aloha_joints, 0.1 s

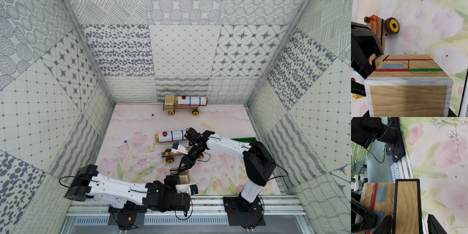R joints 43 102 71 -52 -53 -13, 152 27 127, -50 63 -59, 62 -21 -76, 42. L joints -96 70 46 -43 -42 1, 82 39 139, 60 -37 -70, -79 -16 -59, 63. Camera -112 59 894, 63 -1 -78, -1 -100 0
[-1.682, 1.224, 0.796, -0.749, -0.737, 0.016, 0.72, 0.753, 1.779, 1.233, -0.912, -0.929, -0.225, 0.48]

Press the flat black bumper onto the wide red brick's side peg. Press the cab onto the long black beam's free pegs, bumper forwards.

[-1.682, 1.224, 0.796, -0.749, -0.737, 0.016, 0.26, 0.674, 1.778, 1.341, -1.116, -0.940, -0.355, 0.48]
